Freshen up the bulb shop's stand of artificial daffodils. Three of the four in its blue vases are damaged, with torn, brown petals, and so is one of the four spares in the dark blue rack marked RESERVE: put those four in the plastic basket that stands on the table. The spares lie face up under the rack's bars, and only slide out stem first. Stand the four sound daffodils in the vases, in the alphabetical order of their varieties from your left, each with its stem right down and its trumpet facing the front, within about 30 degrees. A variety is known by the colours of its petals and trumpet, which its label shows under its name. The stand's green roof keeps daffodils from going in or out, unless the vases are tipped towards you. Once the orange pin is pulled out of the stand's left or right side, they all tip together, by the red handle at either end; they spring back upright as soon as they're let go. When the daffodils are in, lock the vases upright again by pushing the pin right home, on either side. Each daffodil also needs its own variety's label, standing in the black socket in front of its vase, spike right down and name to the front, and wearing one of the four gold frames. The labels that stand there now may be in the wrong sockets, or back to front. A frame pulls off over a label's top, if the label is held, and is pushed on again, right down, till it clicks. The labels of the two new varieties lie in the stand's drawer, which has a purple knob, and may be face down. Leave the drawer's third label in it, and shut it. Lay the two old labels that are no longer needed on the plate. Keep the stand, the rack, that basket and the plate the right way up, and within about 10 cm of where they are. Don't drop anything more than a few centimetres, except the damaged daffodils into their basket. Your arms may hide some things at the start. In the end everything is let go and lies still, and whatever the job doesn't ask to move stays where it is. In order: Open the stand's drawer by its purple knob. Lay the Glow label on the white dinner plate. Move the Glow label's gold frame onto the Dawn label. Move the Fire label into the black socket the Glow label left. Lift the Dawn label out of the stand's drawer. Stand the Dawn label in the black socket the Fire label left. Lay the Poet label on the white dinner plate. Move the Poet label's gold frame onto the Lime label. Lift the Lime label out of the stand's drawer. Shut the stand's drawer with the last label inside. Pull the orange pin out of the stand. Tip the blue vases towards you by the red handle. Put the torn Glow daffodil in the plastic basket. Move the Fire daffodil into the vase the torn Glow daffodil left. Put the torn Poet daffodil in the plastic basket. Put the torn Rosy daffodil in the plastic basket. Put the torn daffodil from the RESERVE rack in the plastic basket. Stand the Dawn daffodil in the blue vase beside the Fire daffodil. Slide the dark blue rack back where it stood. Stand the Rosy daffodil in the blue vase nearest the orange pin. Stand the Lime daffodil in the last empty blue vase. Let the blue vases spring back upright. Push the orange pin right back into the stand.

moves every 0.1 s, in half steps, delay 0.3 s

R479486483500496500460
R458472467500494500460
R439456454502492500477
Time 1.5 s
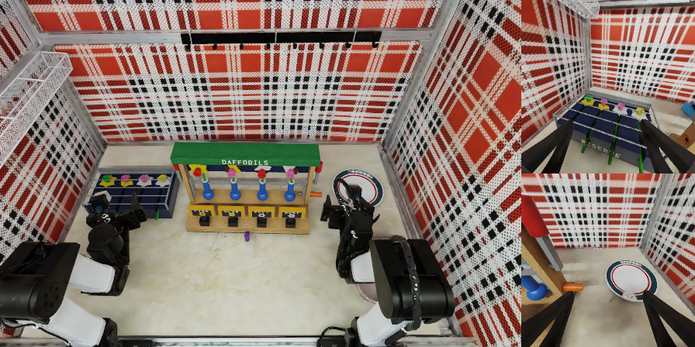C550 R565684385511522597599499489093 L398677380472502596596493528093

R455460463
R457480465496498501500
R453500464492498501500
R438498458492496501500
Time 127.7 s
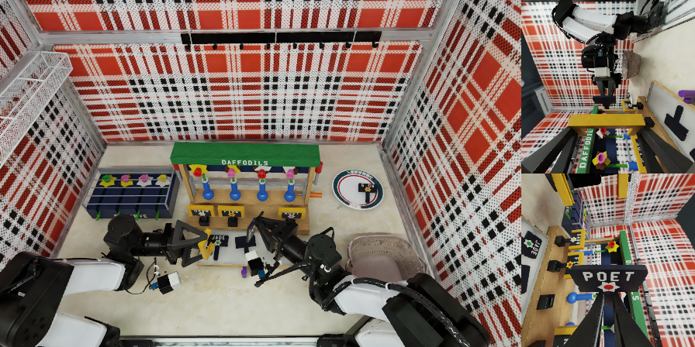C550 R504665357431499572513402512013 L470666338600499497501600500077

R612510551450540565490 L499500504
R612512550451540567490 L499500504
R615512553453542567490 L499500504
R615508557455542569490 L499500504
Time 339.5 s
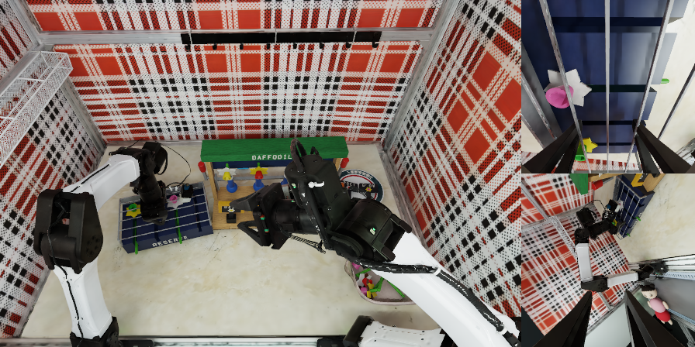C550 R490622332419549532528580447044 L423697380500600499525499403069

L500502500500500500487
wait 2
L491502508500502500490
L482502513500504500490
L470500524500506500490
L459502532500510500490
L445500544500512500490
L438500549500514500490
L436502552500514500490
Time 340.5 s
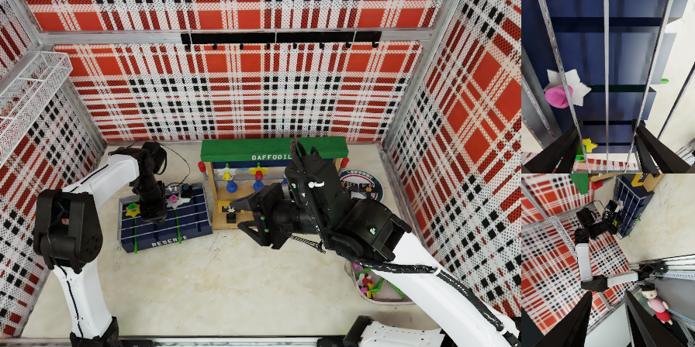C550 R490622332419549532528580447044 L422697381500600499523499403069

L434502550498514502490
L436502550498516502490
L434502550499516504490
L433502546499516504490
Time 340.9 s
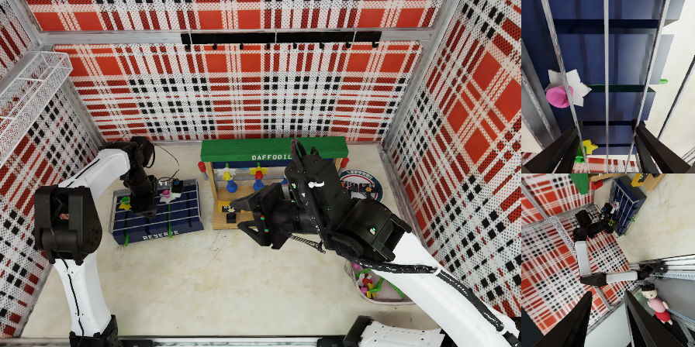C550 R490622332419549532528580447044 L414697387502600499518499402069

L431502547499516504490
L431502545499516506490
L432504542501514506490
L443504532501512506490
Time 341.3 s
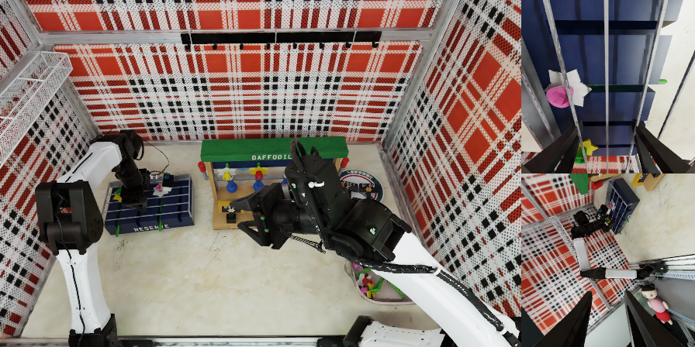C550 R490622332419549532528580447044 L406697394504600499511498401069

L450504527499512506490
L454504526499510508490
L456504526501508508490
L461504521501506508490
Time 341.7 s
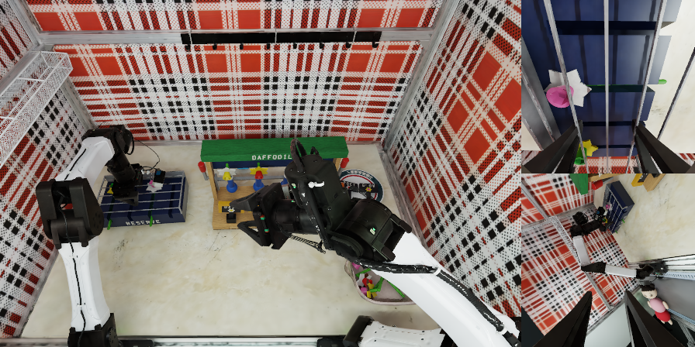C550 R490622332419549532528580447044 L400697399504600498506498400069

L461504521501506508490
L459504521501506508490
L457504522501504508490
L459504521501504506490
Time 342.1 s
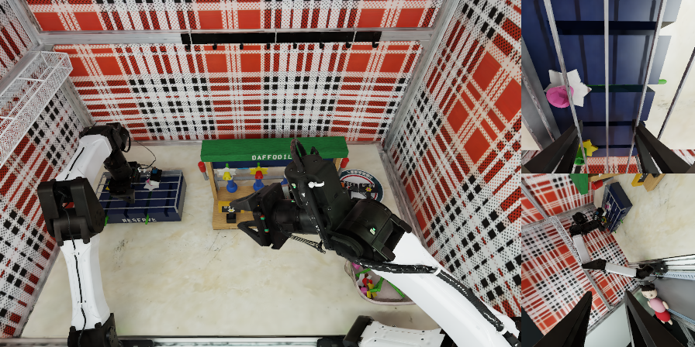C550 R490622332419549532528580447044 L397697401504600498502498400069

L463504519501502506490
L468504514501500506490
L473504511501500508490
L475504508501500508490
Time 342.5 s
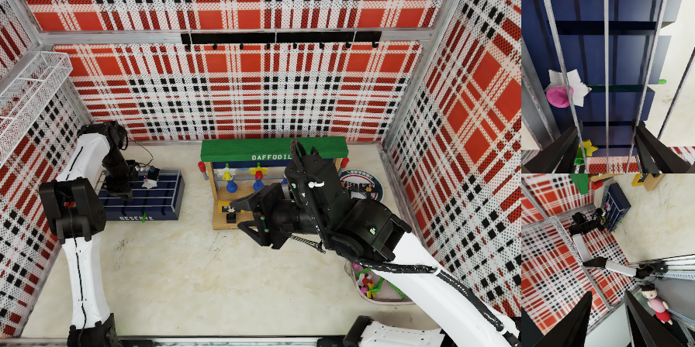C550 R490622332419549532528580447044 L395697403504600498500498400069

L475504508501500508490
L475504508501500508490
L475504508501500506490
L477504508501500506490
L479504506501498506490
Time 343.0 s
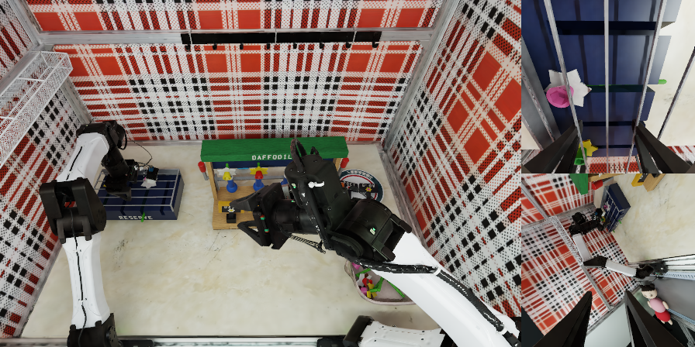C550 R490622332419549532528580447044 L394697403504600498499498400069

L482504503501498506490
L486504502501498506490
L486504502
L494504503
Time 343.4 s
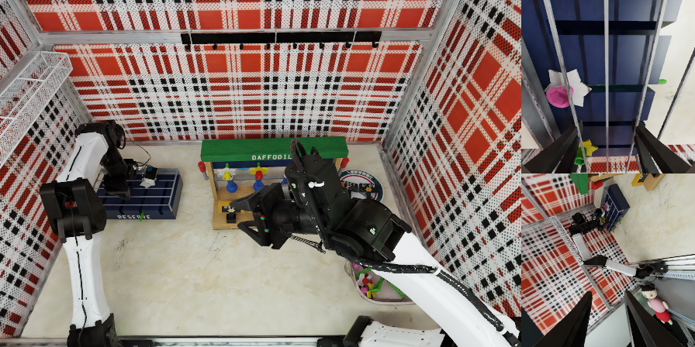C550 R490622332419549532528580447044 L393697403504600498499498400069

L502502502
L502502502501500506514
L500502502501500506514
L504502501501500504512
L521504492497500494500
L533504490494502491500
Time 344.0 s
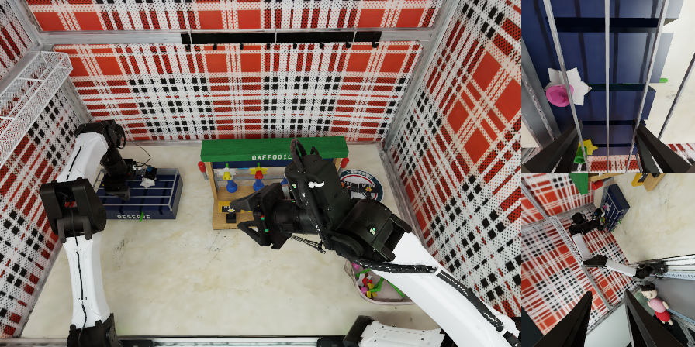C550 R490622332419549532528580447044 L390697405498600500499500400081

L537504492496502489500
L535482490496502490500
L530460489496502490500
L527436471509500492500
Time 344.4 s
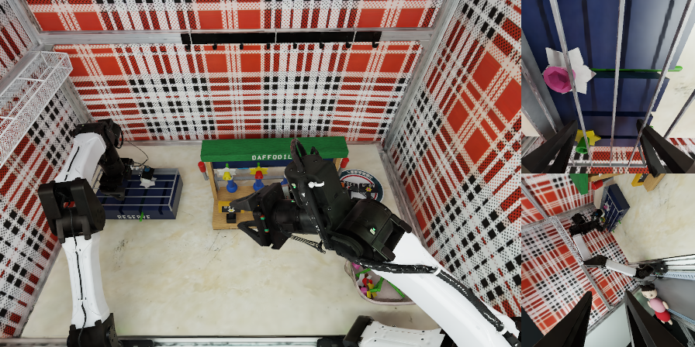C550 R490622332419549532528580447044 L388697405496600501500501400082

L527424455523500492500
L532444450529480491460
L534444474541460489460
L530468507544438486467
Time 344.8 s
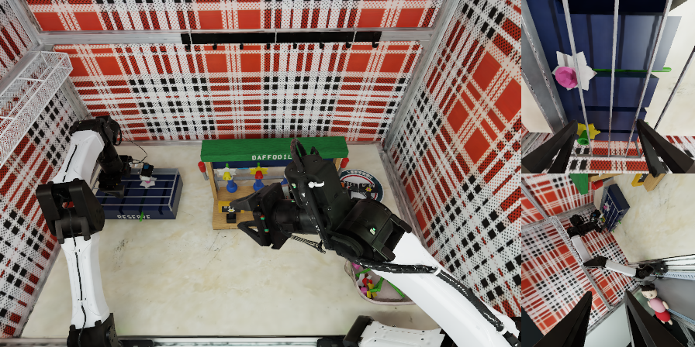C550 R490622332419549532528580447044 L390693401498600501501501400082

L529494515542424483487
L531506513539418477493
L534504510540414475500
L534494508544414472500
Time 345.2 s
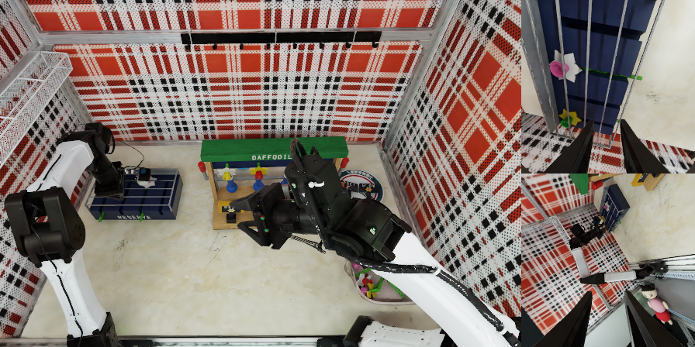C550 R490622332419549532528580447044 L393688392498599514526514405031

L534488508545412470500
L531490503547414465500
L531494501546414462500
L532498495545416458500
